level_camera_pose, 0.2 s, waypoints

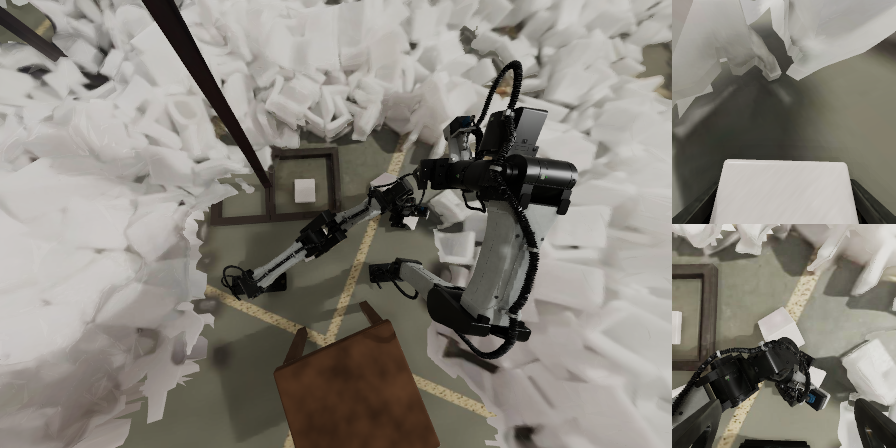R 275 452 221, -6 88 46, 100 2 8, 94. L 346 758 161, 79 53 -30, -37 2 -93, 85. Camera 772, 4 98 18, 100 -4 0
R569613305494588546600502508094 L586690290579553470463502407085

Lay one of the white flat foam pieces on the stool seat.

L586690290580553470464502407080
